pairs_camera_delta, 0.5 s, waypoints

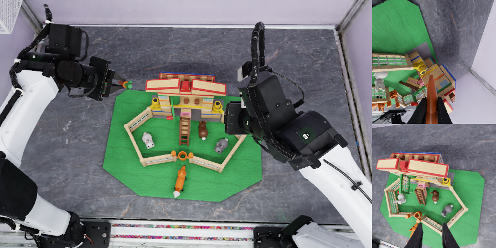R 109 -29 663, -28 -21 94, 96 -2 28, 25. L -180 -113 780, 55 1 84, 26 -95 -15, 14. Camera 863, -2 -38 -93

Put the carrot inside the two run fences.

R: position x=-149 y=-34 z=-19 rotation rx=+1.4 ry=-16.4 rz=+3.4 grip=+1 | L: position x=+8 y=+14 z=-36 rotation rx=-6.8 ry=+3.4 rz=-11.2 grip=-14
